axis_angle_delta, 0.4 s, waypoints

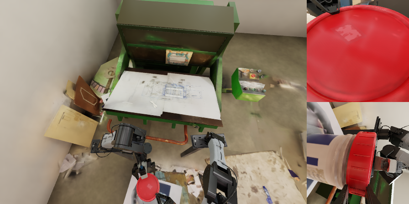R -262 21 228, 61 67 -43, 35 27 90, 24. L -186 79 159, -91 -26 -32, -27 96 -2, 89. Camera -149 30 1021, 46 -1 -89, -4 -100 -1

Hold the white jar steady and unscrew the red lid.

right position: -0.1 0.0 -0.2; rotation: -0.32 0.91 -0.26 0.8; gripper: 1.5
left position: 0.0 0.0 0.0; gripper: 8.8
